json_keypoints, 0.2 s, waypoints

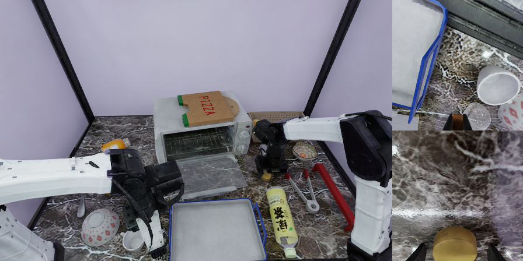R 330 -252 13, 1 -1 -100, -1 -100 1, 58. L 108 152 112, 4 -1 -100, -42 91 -2, 9. Camera -159 22 684, 75 0 -66, -2 -100 -2
{"right": {"points": [328.2, -250.4, 133.4, 330.1, -212.8, 12.9, 329.5, -291.2, 14.0]}, "left": {"points": [103.3, 153.2, 232.3, 101.9, 165.5, 112.1, 113.9, 139.5, 112.7]}}

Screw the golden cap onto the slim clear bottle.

{"right": {"points": [330.0, -249.7, 132.5, 332.4, -211.1, 12.2, 331.8, -290.2, 12.8]}, "left": {"points": [97.8, 188.7, 226.3, 96.9, 195.0, 106.0, 103.4, 176.1, 106.6]}}
